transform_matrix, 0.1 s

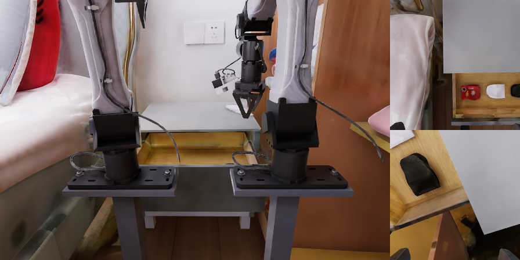R 285 -135 392, 0 1 -100, 92 -40 0, 77. L 270 201 638, 47 -1 -88, -3 -100 0, 92. Camera -409 -1 594, 93 4 -35, 3 -100 -3
right matrix: 0.402 0.916 0.000 0.285 0.916 -0.402 0.007 -0.135 0.006 -0.002 -1.000 0.392; gripper: 0.077
left matrix: 0.884 -0.029 0.467 0.270 -0.026 -1.000 -0.013 0.201 0.467 -0.001 -0.884 0.638; gripper: 0.092

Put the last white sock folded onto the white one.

right matrix: 0.560 0.829 -0.008 0.323 0.829 -0.560 0.001 -0.142 -0.004 -0.008 -1.000 0.400; gripper: 0.078
left matrix: 0.884 -0.030 0.467 0.270 -0.027 -1.000 -0.013 0.201 0.467 -0.001 -0.884 0.638
